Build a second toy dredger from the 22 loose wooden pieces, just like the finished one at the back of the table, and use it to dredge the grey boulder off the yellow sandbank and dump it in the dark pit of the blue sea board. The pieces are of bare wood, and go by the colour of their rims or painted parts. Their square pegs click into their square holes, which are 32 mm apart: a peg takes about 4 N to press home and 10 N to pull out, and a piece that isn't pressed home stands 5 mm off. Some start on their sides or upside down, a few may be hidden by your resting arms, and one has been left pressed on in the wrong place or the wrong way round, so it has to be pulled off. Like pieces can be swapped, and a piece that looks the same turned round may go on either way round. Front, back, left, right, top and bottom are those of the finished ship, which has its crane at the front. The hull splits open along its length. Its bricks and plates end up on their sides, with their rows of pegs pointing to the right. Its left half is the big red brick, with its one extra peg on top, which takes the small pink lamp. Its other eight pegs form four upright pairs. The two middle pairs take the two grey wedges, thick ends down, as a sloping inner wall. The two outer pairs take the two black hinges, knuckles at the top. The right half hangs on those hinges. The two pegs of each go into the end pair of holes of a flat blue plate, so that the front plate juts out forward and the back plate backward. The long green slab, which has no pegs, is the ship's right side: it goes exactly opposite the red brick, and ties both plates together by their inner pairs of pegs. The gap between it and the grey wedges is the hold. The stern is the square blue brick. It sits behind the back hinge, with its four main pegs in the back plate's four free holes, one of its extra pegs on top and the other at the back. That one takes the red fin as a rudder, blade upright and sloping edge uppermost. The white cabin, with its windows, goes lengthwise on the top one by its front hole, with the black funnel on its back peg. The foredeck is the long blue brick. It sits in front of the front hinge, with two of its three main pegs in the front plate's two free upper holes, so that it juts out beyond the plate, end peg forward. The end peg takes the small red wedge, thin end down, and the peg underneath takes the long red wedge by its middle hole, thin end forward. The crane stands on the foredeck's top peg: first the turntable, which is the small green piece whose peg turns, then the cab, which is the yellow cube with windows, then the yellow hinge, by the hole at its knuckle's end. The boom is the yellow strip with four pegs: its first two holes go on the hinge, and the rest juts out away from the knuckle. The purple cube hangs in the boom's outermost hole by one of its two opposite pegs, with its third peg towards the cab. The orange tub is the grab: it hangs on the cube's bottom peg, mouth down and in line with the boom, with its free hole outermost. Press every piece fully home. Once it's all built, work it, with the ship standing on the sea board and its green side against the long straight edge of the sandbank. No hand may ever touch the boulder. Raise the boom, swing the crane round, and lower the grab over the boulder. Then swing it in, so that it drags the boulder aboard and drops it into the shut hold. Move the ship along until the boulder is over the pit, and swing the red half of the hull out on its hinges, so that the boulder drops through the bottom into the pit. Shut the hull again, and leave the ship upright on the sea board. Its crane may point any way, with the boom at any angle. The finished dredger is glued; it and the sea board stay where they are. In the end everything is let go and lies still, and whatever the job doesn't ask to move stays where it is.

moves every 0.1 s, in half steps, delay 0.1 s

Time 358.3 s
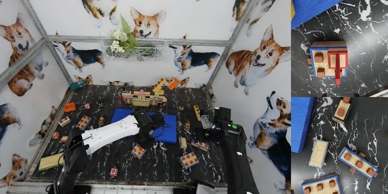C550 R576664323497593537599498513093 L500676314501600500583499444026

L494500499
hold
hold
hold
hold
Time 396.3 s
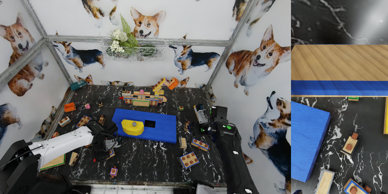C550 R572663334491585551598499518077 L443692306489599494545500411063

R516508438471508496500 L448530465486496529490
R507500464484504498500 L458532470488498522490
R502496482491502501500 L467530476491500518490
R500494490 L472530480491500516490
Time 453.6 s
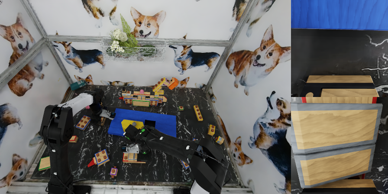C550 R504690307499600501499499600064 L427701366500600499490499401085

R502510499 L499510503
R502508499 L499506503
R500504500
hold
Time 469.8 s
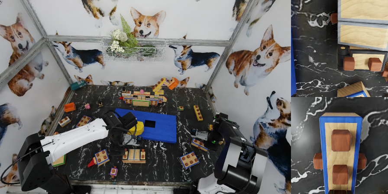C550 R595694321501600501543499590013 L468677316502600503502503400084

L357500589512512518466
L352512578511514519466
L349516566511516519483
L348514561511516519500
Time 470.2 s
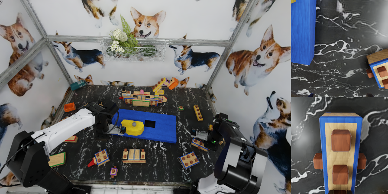C550 R595694321501600501543499590013 L445679329493600504504504400051

L344514547508516519500
L342514537506516520500
L339516519502516521500
L340514506500516522500
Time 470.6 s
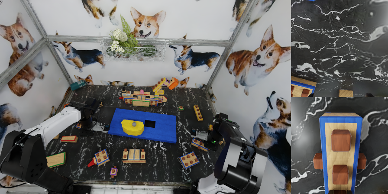C550 R595694321501600501543499590013 L419684335485599503504504400051

L357512495499516520500
L371508488498516518500
L406500489498516516500
L430494492499514513500
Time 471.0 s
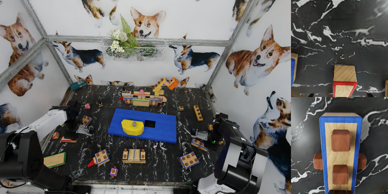C550 R595694321501600501543499590013 L397689333478598499502499400051

L459488496502512511500
L476486500503510508500
L486486500503506505500
L488484501503504505500
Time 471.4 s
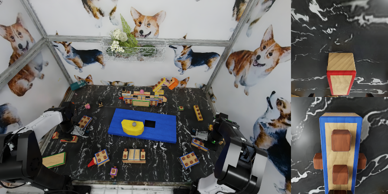C550 R595694321501600501543499590013 L392690333476597499497498400051

L487484499503502505500
L487484499503502505500
L490488500
L494492499
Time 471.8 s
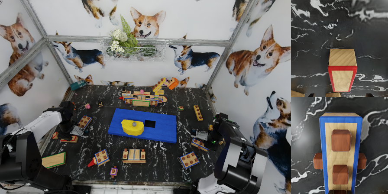C550 R595694321501600501543499590013 L391689333475597501496500400051

hold
hold
hold
hold
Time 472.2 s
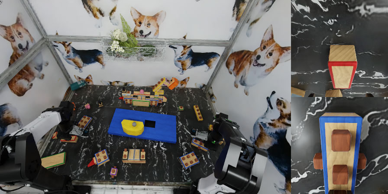C550 R595694321501600501543499590013 L390688333474597501496500400051

L496518498
L491534497
L492536498
L491538504
L494538509
L494542509
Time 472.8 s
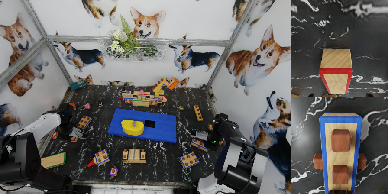C550 R595694321501600501543499590013 L389692332474597501496500400051

L496540508
L497532507
L497530507
L498530504
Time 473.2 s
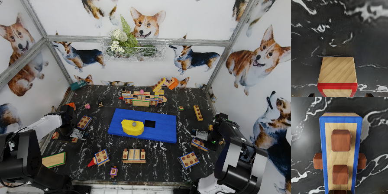C550 R595694321501600501543499590013 L388696332474596501496500400051

L497534502
L497534502
L497528502
L499520503
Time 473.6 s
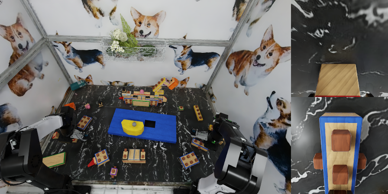C550 R595694321501600501543499590013 L387698332474596501496500400051

L501516502
L502516499
L502516499
L502516499
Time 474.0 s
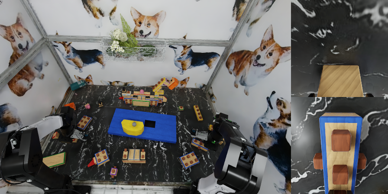C550 R595694321501600501543499590013 L387699333473596502496501400051

L502514499
L502508499
hold
hold
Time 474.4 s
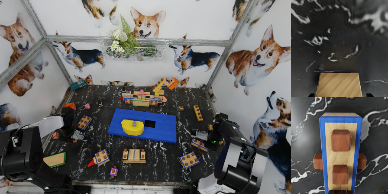C550 R595694321501600501543499590013 L387701332474596501496499400051

hold
L500500500500500500460
L500500500500500500460
L500500500500500500468
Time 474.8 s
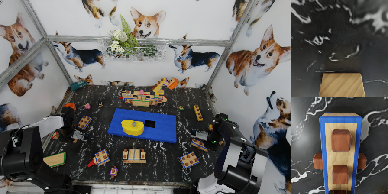C550 R595694321501600501543499590013 L387701333474596501496500400031

L500500500500500500469
L502500499500500500469
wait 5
R497466502 L504466502503498501490
R493434504501500502490 L506434506
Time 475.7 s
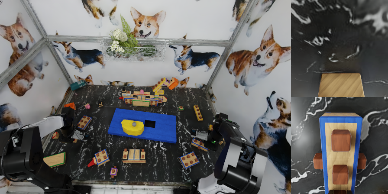C550 R595694321501600500543499590013 L387701333474596501496500400031

R459416528514508503490 L541414525522484497490
R427408556531518503490 L574404549542470494490
R385420566539526512490 L611414553553456486490
R367432563543534521490 L627426552558446475490
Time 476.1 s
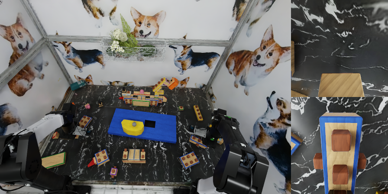C550 R588684323500600506544495590013 L394691336474596510501510401031

R356442554541538533490 L637430545560438464490
R347448545540540541490 L643428544562434453490
R339444536536540550490 L652426535562432441490
R333438531535540559490 L657426525558432432490
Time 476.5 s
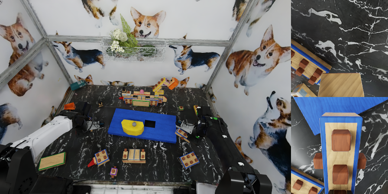C550 R564677327490597522554487583013 L417683341483594529525533409031

R329432511529538568490 L661426507547434420490
R327428498523534574490 L664424496542436412490
R333424478512530579490 L659420482532438404490
R335418467504526584490 L657416471524442399490
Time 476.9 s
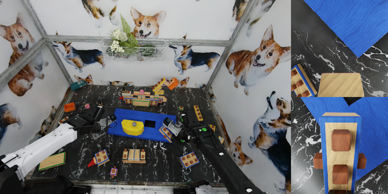C550 R538672322468589533565496576013 L443675338503588547558536427031

R354418459496520580490 L649414460512446396490
R369420453491516576490 L643412452504452396490
R401426468492512563490 L632412442493456396490
R422434480494510552490 L625410435486460396490
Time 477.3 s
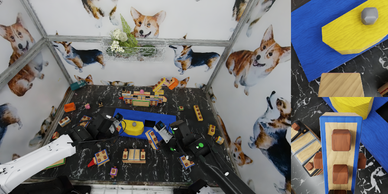C550 R518665310444577530567521571013 L466667328530579553582508443031

R446442503499508537490 L613410431478466399490
R461452514505506528490 L607410426473470403490
R471456522509504520490 L599410428466474407490
R474458522512502518490 L594412429462478412490
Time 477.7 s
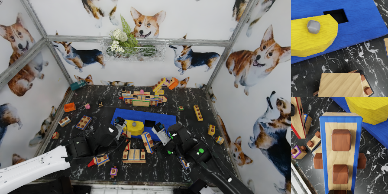C550 R513663307436572528567534567013 L484659314554569549583467455031

R477458523514502517490 L577434467471484432490
R477458523514500517490 L562454502483488453490
R478462522515500514490 L542464520493490468490
R482466517512500511490 L530468519500494478490
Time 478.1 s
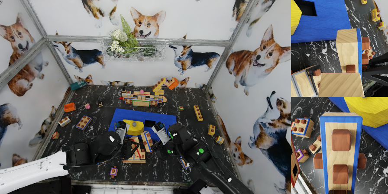C550 R512662307434569529566536566013 L494654307567561543574441468031

R487472513510500508490 L520460515504496481490
R492478510509500506490 L516456513507496481490
R496482508507500503490 L515458514507496481490
R499486506 L515458514508496483490
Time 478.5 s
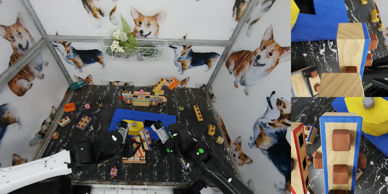C550 R510659309432566531565536567013 L496655307567560542573439470031

R499492503 L511464512507498486490
L508470509505498489490
R502504499 L503478505504498492490
R502506499 L501482502
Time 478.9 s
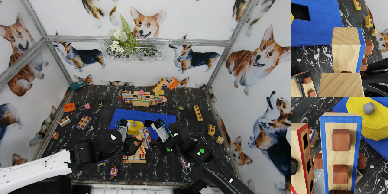C550 R509657309431565532564535568013 L497652309570556544571436470031

R502504499 L501486502
R503504501 L500492500
R503504501
R503504501
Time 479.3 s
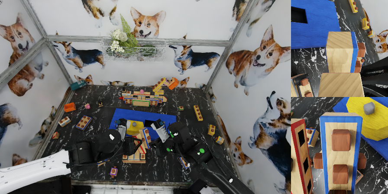C550 R509657309431565532564535568013 L497650309571554545569435469031

R503504501
R503504501
R503504501
R502504499
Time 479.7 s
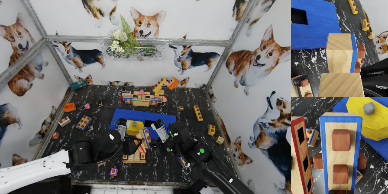C550 R510657309431565532564535568013 L497650309571554546569435470031

R502504499
R502504499
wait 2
L503502505
L507500510499500503490
L508502509
L508508509
L506520508497502507490
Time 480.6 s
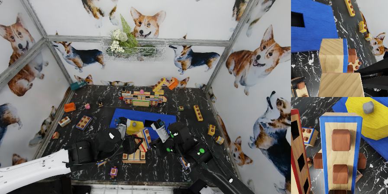C550 R510658309431565532565535568013 L498648310572552546568434469031

L504522507497502507490
L503518505499502506490
L503516501499502506490
L503514501
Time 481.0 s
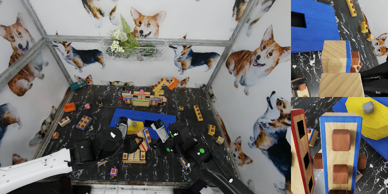C550 R510658309431565532565535568013 L499649311571553546569434470031

L503514501
L503514501
L503514501
L502510499
L500506500
hold
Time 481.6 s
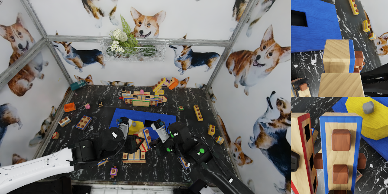C550 R510658309431565532565535568013 L499650311570555546570436470031

hold
L501504504
L502506506499500498490
L506506508
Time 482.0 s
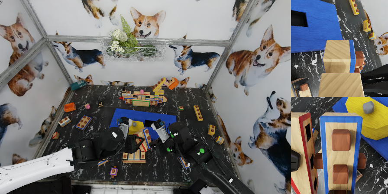C550 R510658309431565532565535568013 L499650311570555546570436470031

L507504507
L506502506
L506500506
L505498504
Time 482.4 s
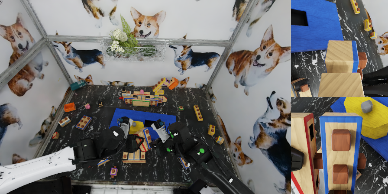C550 R510658310432566533565534568013 L499651312570555545570436470031

L505498504
L502498503
L502498503
hold
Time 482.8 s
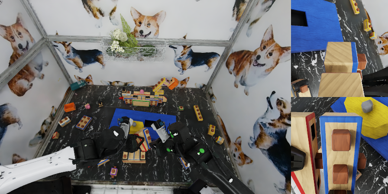C550 R510658309432566532565534568013 L500651312570555545570435470031

hold
hold
hold
hold
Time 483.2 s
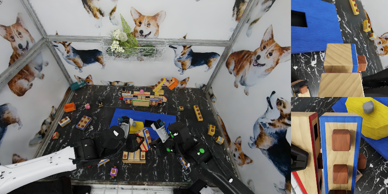C550 R510658309431565532565535568013 L500651312570555545570435470031

hold
R494494494501496504490 L506504506502500499490
R487488487500490507490 L511506512503498498490
R477478477501482512490 L510506518503494498490
R465464466501474519490 L507502522505492497490
R452448450502464528490 L505502525506490498490
R440432437504454534490 L502502532508488497490
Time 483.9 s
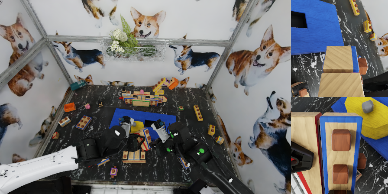C550 R510658309431565532565535568013 L501652313570555546570435470031

R440432437504454534490 L502502532508488497490
R441434438504454534490 L501502531508488497490
R441434438504454534490 L501502531508488497490
R441434438504454534490 L501502531508488497490
R443434440504456534490 L501502531506488498490
R443434440504456534490 L501502531506488498490
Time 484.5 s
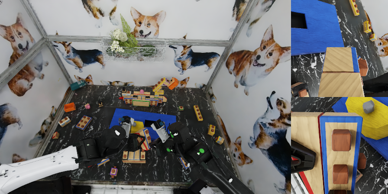C550 R510658309431565532564535568013 L501652313570555546570435470031

R443434440504456534490 L501502531508488497490
R443434440504456534490 L501502531506488498490
R474468472501480516490 L501502512503494501490
R505502504499504498490 L498500494498502501490
R511508509499508496490 L499500491
R517514515499512491490 L499500488498504501490
R516514513499510491490 L499500488
R515514512500510493490 L498500489
R514514510500510493490 L498500489
R514514510500510493490 L496500491
R514512510499510491490 L498500489
R516512509497510492490 L498500489
R516512509497508492490 L497500492
R516512509499508491490 L496500493
R516512509500508493490 L496500493
R514512507498508494490 L496500493
R513512508498508494490 L497500495
R513512508498508494490 L497500495
R508504504501504497490 L497500495498502501521
R500496500501500502490 L497500495498502501521
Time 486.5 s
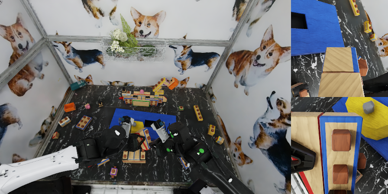C550 R510658309431565532564535568013 L501652314570555546570436469032

L472482480498502501518
R483484490501490509490 L452468472
R474476486502486513490 L427476496502494518500
R470474484501484516490 L413490525505490533500
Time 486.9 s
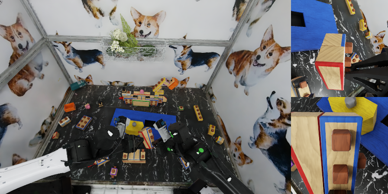C550 R514662312439570537572530562013 L496646310572553544568434468051

R492484510510480500490 L413526575507486553500
R515494536519476485490 L414550611507486568500
R553510568525468459490 L411570625503490575532
R577514586531460443490 L408580625498496576532
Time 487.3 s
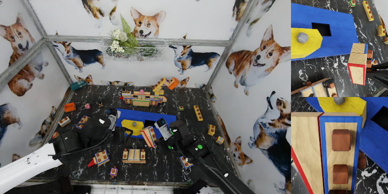C550 R518665316446575538575522563013 L483645321557564551581449472058

R600516584528448435490 L396582618492502573517
R612522574521438431490 L390580613488506568500
R619526555509430434490 L381582607480508564500
R620528542499426438490 L373586598474510558500
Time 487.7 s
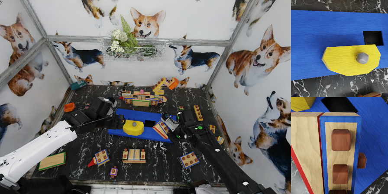C550 R540672331472588538568491572013 L466656341531581550595478478083

R616528525490424446490 L363588587468512553500
R608528514484424455490 L357590575465516548500
R596526503478426467490 L352592559462518540500
R586526495474428476490 L350592546457518534500
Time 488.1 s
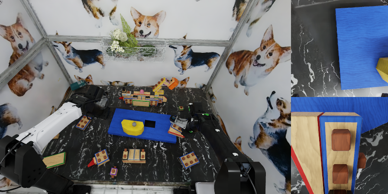C550 R564679337494597524542480588013 L443667356511592537598497479083

R571524488474434486490 L346594529455518526500
R561524483476440492490 L343594517451520521500
R544522483478446500490 L355592499454520514500
R532522483480452506490 L370586489455520509500
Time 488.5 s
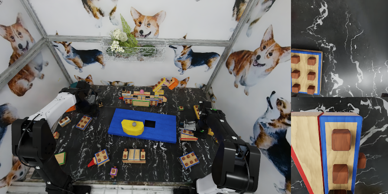C550 R581685335504599509517490598013 L417678363501598519597504476083

R512522489487462509490 L404570480463518503500
R498522494491470511490 L432556481469516501500
R483522500496480512490 L466540482477512498500
R477526501498486516490 L485530486483508500500
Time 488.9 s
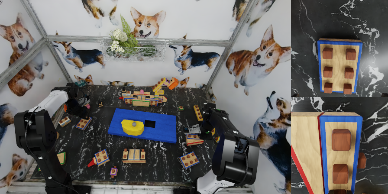C550 R588689334507600502503498600013 L401686363500600506596502471083

R473530499500490517490 L497528488486506500500
R472532497500492517490 L496528491486504500500
R470522499500494517490 L496528491488502501500
R469512501500494517490 L496528491488502501500
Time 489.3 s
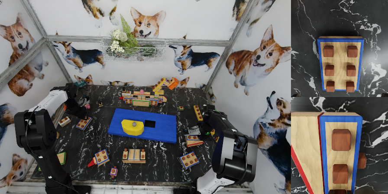C550 R589693334507600502500498600013 L401686362500600504595501468083

R468510500500494517490 L496526491488500501500
R468510500500494517490 L496518493491500501500
R468510500500494517490 L495508496
R468510500500494517490 L494498499
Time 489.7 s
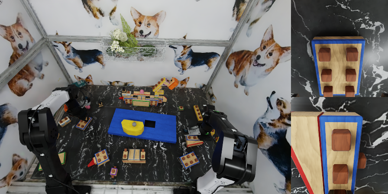C550 R589693334507600502500498600013 L401690361501600499595499467083

R470510499500496517490 L496494501
R473510499498498516490 L496496501
R474508498498498516490 L497496502
R481504496498500511490 L497496502
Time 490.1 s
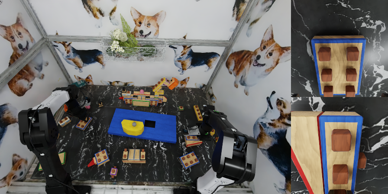C550 R588694334504600502499498600013 L400690361500600498594499467083

R488500496499500506490 L498496501
R488500496499500506490
R488500496499500506490
R488500496499500506490
R495500496499500503490 L500518500
R501500497500500500490 L500534500
R502500499 L501538497
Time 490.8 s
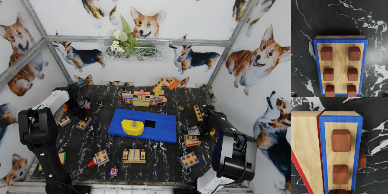C550 R587694334503600502499498600013 L400690361500600499595500467083

R502500499500500500524 L501544497
R501500497500500500524 L500544500
R502500499499500498519 L501546502
R505498497 L500546500
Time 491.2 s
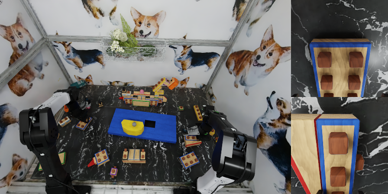C550 R586694334502600503499497600035 L400694361500600499595500467083

R505498497 L500540500
R505498497 L502538499
R505498497 L502538499
R505498497 L502540496
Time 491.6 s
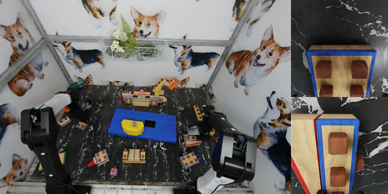C550 R586694334502600503499497600035 L400697362499600500595501467083

R505498497 L501542494
R505498497 L501534494
R502498496 L501528494
R503498498 L501524494
